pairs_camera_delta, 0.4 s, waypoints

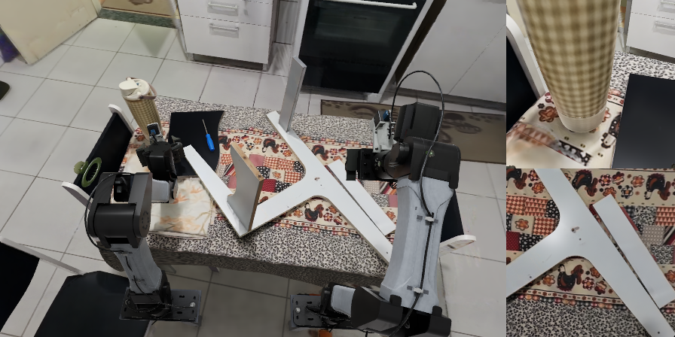R 268 -3 689, -1 4 100, 100 3 1, 92. L -310 -85 970, -35 -61 71, 94 -28 22, 91. Camera 891, 2 -51 -86

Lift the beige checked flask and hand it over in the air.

R: position x=+0 y=+0 z=+0 rotation rx=+0.1 ry=+0.0 rz=+0.0 | L: position x=-7 y=-6 z=+3 rotation rx=+3.5 ry=-2.9 rz=-4.9 grip=+1
